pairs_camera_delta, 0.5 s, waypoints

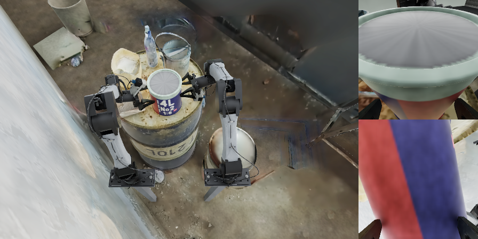R 9 -157 1042, -94 29 18, 11 75 -66, 92. L -147 -126 1026, 91 -11 41, 31 84 -45, 92. Camera 1842, -1 -46 -89

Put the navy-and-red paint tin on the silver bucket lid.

R: position x=-22 y=-11 z=-43 rotation rx=+4.5 ry=-6.2 rz=+0.2 | L: position x=+20 y=-5 z=-45 rotation rx=+6.2 ry=+7.7 rz=-0.1
